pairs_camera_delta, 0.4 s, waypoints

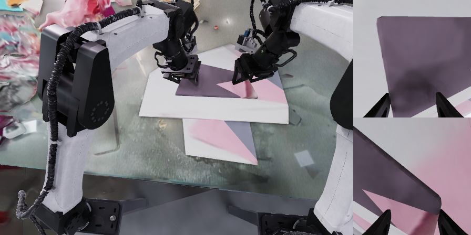R 215 -121 608, -26 43 86, 92 -14 35, 60. L 35 -120 617, 34 44 83, 89 15 -44, 60. Camera 556, -5 -38 -93

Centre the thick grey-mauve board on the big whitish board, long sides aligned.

R: position x=+15 y=+1 z=-9 rotation rx=+0.8 ry=+0.0 rz=-0.3 grip=+26 | L: position x=-16 y=+0 z=-7 rotation rx=+0.8 ry=-0.1 rz=+0.5 grip=+27
